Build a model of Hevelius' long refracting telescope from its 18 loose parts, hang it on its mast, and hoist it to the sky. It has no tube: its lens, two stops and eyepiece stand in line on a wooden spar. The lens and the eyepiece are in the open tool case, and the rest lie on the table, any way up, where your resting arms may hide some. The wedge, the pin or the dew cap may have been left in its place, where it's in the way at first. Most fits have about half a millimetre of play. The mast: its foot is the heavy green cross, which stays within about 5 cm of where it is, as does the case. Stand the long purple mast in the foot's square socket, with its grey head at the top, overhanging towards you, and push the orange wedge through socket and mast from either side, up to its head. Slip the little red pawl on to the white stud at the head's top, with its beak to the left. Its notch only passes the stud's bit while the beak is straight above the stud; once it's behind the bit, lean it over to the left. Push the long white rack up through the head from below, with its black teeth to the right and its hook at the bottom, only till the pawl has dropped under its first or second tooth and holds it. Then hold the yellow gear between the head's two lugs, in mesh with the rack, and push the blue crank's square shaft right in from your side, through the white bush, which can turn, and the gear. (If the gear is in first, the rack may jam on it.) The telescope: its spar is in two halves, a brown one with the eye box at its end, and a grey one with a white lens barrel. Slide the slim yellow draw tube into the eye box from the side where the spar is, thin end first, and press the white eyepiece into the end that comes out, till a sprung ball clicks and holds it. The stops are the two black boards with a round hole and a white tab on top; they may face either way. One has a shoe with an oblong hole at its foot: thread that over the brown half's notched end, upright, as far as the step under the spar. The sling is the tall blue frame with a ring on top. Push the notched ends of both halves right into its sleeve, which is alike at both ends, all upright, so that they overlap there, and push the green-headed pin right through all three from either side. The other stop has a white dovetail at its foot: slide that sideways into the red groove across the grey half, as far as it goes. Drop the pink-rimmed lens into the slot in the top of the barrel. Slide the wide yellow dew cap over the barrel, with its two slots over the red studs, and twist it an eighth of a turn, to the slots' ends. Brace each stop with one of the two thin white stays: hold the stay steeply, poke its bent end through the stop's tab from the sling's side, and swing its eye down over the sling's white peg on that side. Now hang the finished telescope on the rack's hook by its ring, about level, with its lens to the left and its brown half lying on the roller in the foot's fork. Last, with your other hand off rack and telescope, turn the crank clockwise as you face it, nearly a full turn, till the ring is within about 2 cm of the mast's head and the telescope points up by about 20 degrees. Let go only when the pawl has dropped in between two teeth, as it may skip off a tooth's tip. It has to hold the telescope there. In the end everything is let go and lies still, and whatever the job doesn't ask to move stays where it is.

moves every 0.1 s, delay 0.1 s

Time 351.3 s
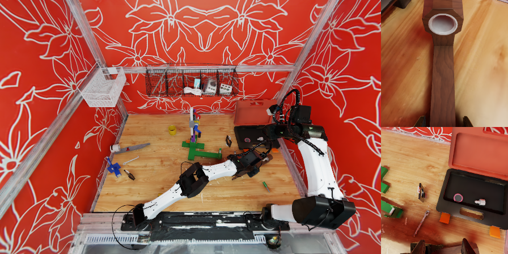C550 R593650375478572566596502529035 L596718357563570532545501411037

L499500502
L499500502
hold
hold
hold
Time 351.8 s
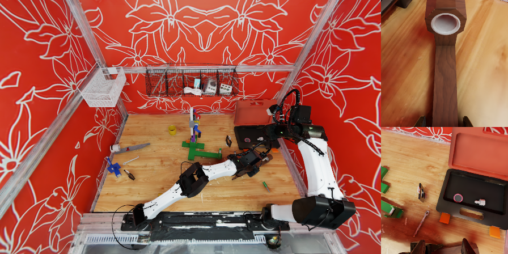C550 R593650375478572566596502529035 L596718357563570533545501411037

hold
L500500497
L501500494
L500500494
L501500494
L500501495
L500500495
L501500494
L501500494
L501498496
L501496498
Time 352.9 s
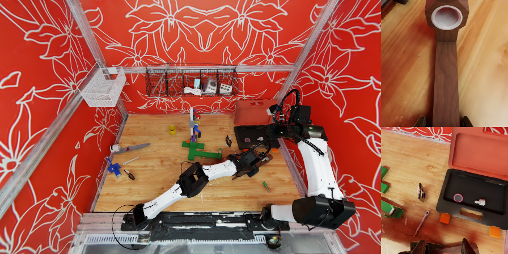C550 R593650375478572566596502529035 L595719357563571533545501411037

L500497497
L499497497
L499497497
L499497497
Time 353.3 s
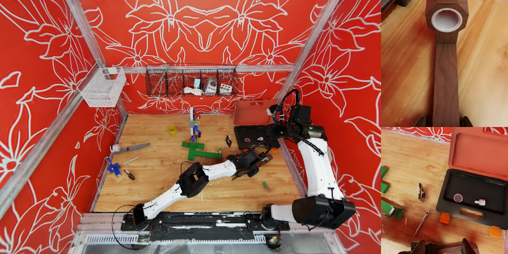C550 R593650375478572566596502529035 L596719357564570533545501411037

L499497497
L499498498
L499498498
L499497498
L499497499
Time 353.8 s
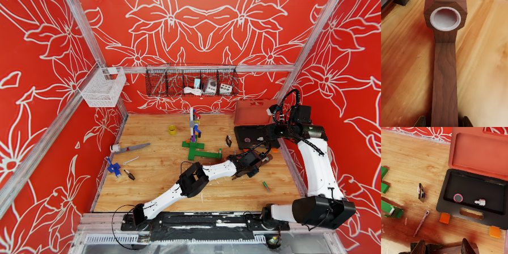C550 R593650375478572566596502529035 L595719357563571532545501411037

L500497500
L500498501
L501497502
L501497502
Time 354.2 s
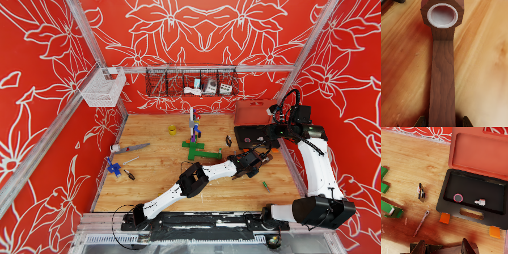C550 R593650375478572566596502529035 L595719356563571532545501411037

L501498502500501499463
L501498502500501499463
L501498502500500499479
L501498502500500499479
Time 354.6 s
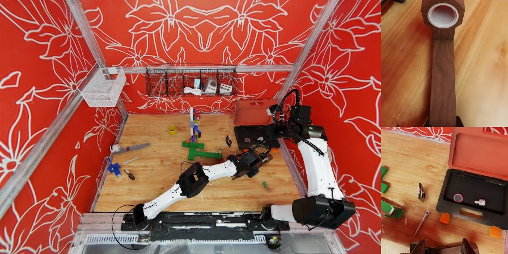C550 R593650375478572566596502529035 L595719356563571532545501411022

L500498502500500499479
L501498502
L501498501
L501498500
L501498500
L501498500
L502498500
L501498500
L501498500
L501498500
L502498499
L502498499
L501498500
L501498500
L497486503
L494473505500501500490
L480469505500504502490
L467466508501507502490
L462466510503508501490
L461469511504509499490
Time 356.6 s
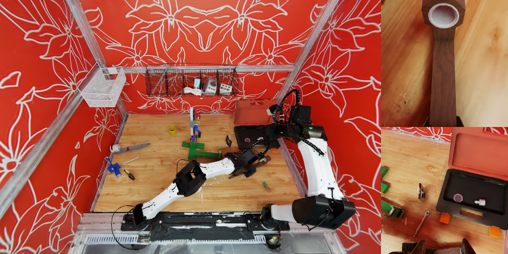C550 R593650375478572566596502529035 L586715355559577525539499408022

L464475509505510498490
L464481503505512497490
L480483502505510496490
L481483500506510494490
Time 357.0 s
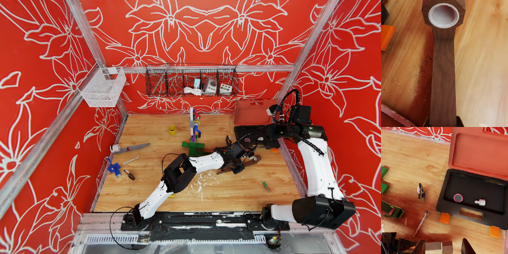C550 R593650375478572566596502529035 L570712354558580518532499405022

L479482499506510493490
L469484495505511494490
L481482502505508494490
L483481502506508492490
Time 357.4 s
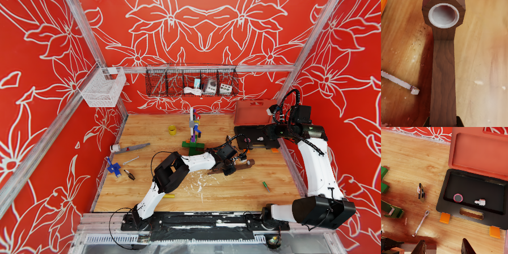C550 R593650375478572566596502529035 L559712351558580513524498403022

L480485498506509492490
L469490490505510493490
L480489495505508494490
L482488495505508493490
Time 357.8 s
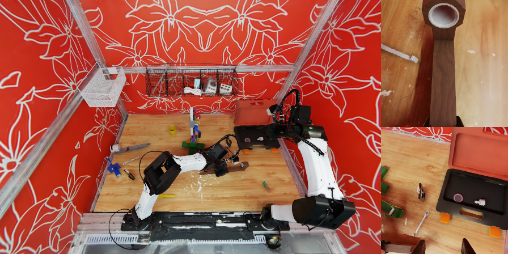C550 R593650375478572566596502529035 L549712347560579509518498402022

L482489493505509492490
L473493487504510493490
L481493493504508494490
L487494495504507493490
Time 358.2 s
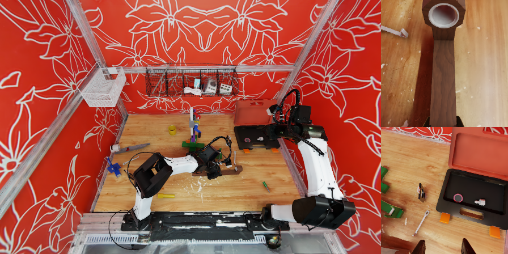C550 R593650375478572566596502529035 L539712343562578505511498401022

L491495495505507492490
L488498492504506493490
L489498493503506494490
L496494498504505494490
